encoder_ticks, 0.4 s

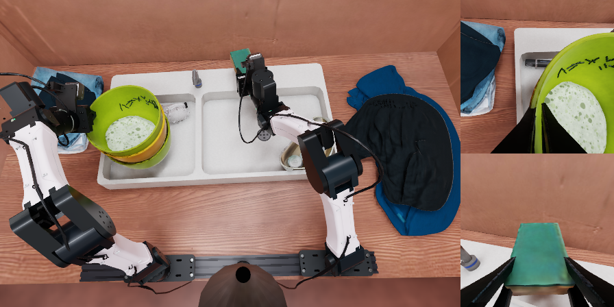R joints 24 130 84 31 7 3, 597 -25 156, 94 25 -24, 26 -97 -2, 55. L joints 33 101 88 -47 28 29, 408 423 227, 63 -14 -76, -10 -99 10, 5. Camera 3 19 887, 38 2 -93, -3 -100 -4
2318,3527,3009,2404,2131,2082,55,2424,3198,3052,1518,2361,2377,5

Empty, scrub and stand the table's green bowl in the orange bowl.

2331,3542,2985,2422,2156,2072,14,2426,3187,3046,1518,2374,2387,0
